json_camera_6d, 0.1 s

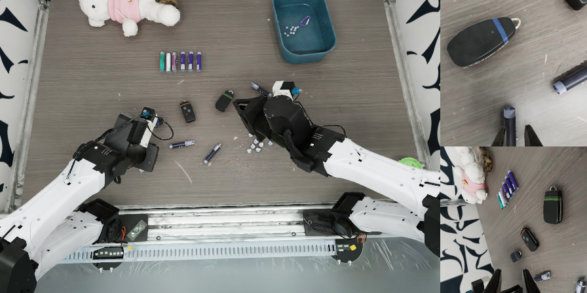R 47 -99 781, -57 -45 69, 41 56 72, 20. L -195 10 855, 13 -8 99, 95 31 -10, 20. Camera 861, 1 -29 -96
{"right": {"position": [0.047, -0.099, 0.781], "rotation": [0.710, -0.691, 0.137, 0.412, 0.565, 0.715], "gripper": 0.020}, "left": {"position": [-0.195, 0.010, 0.855], "rotation": [0.296, -0.949, -0.113, 0.947, 0.307, -0.098], "gripper": 0.020}}

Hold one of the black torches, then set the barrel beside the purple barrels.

{"right": {"position": [0.047, -0.101, 0.779], "rotation": [0.713, -0.687, 0.140, 0.402, 0.564, 0.721], "gripper": 0.019}, "left": {"position": [-0.198, 0.011, 0.852], "rotation": [0.285, -0.953, -0.105, 0.951, 0.294, -0.091], "gripper": 0.020}}
